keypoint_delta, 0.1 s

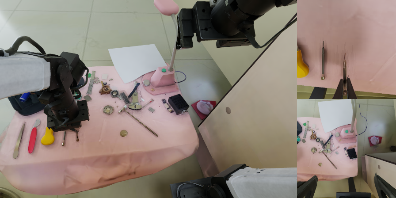R 133 214 305, -9 88 47, 98 -1 19, 92. L -175 490 222, 1 100 -3, 95 0 31, 4. Camera 531, 8 81 58, 100 -10 0

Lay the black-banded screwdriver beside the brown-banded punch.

R500500500495500499504500501 L491506499495499500503499507
